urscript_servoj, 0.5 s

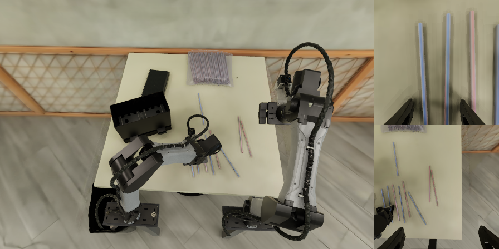R joints -12 76 98 -84 -7 -11, 274 -268 318, 49 1 -87, 1 -100 -1, 93. L joints -53 104 56 -31 -21 -61, 250 -5 14, 40 7 -91, 16 -99 0, 59. Camera -138 -5 952, 50 3 -86, 3 -100 -1
servoj([-0.2168, 1.3301, 1.7165, -1.4574, -0.1184, -0.1881]) # right
rq_move(0) # right
servoj([-0.9298, 1.8102, 0.9792, -0.5414, -0.3668, -1.0596]) # left
rq_move(93) # left

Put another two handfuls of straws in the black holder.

servoj([-0.9341, 1.8249, 0.9697, -0.5211, -0.4206, -1.0765]) # left
